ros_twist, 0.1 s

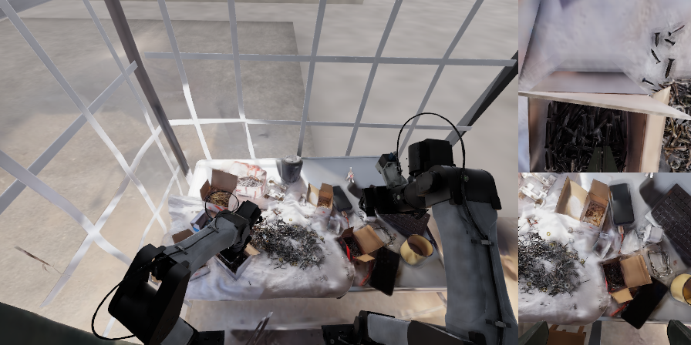R 270 -287 310, 44 2 -90, 3 -100 0, 92. L 262 123 61, 16 13 -98, 75 -66 4, 3. Camera -44 48 813, 66 -3 -75, -4 -100 0

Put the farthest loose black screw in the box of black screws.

right_twist: {linear: {x: 0.000, y: 0.000, z: 0.000}, angular: {x: 0.00, y: 0.00, z: 0.00}}
right_gripper: {position: 0.092}
left_twist: {linear: {x: 0.001, y: -0.004, z: 0.001}, angular: {x: -0.01, y: 0.02, z: -0.02}}
left_gripper: {position: 0.000}
